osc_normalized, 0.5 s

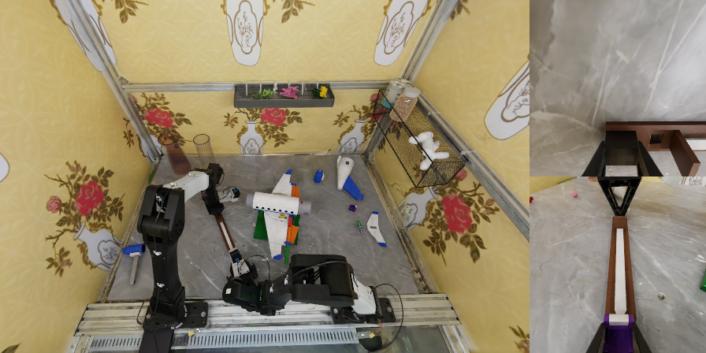R 170 122 26, 83 40 -39, 42 -91 -1, 22. L 383 218 27, 0 -3 -100, -91 -42 1, 25. Camera -109 17 849, 64 -1 -77, -2 -100 0

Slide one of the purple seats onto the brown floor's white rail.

[0.039, 0.014, 0.004, 0.002, -0.001, -0.012, 0.59, 0.000, 0.000, 0.000, 0.000, 0.000, 0.000, 0.75]
